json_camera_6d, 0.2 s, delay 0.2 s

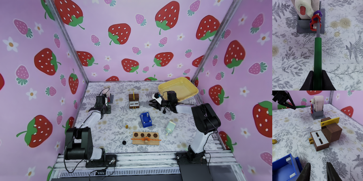R 123 105 942, -89 1 45, 30 -73 61, 27. L -243 151 932, -3 9 100, 100 -2 3, 13. Camera 911, 0 -64 -77
{"right": {"position": [0.123, 0.105, 0.942], "rotation": [-0.333, -0.682, -0.651, 0.299, -0.731, 0.613], "gripper": 0.027}, "left": {"position": [-0.243, 0.151, 0.932], "rotation": [-0.018, -0.996, 0.085, 0.999, -0.015, 0.031], "gripper": 0.013}}

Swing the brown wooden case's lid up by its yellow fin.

{"right": {"position": [0.123, 0.105, 0.942], "rotation": [-0.333, -0.682, -0.651, 0.299, -0.732, 0.613], "gripper": 0.028}, "left": {"position": [-0.253, 0.148, 0.923], "rotation": [-0.030, -0.996, 0.081, 0.999, -0.028, 0.028], "gripper": 0.000}}
